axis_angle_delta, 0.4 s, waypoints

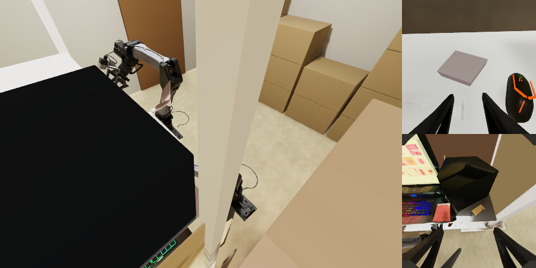R 194 -447 663, 84 1 -54, 0 -100 -2, 92. L 317 -82 55, 86 -3 -52, -2 -100 3, 51. Camera 362 493 1162, -44 -55 -71, -78 63 0

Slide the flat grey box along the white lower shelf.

right position: 0.0 0.0 0.0
left position: 3.9 2.1 -5.0; rotation: 0.93 0.36 0.01 4.6; gripper: 5.0
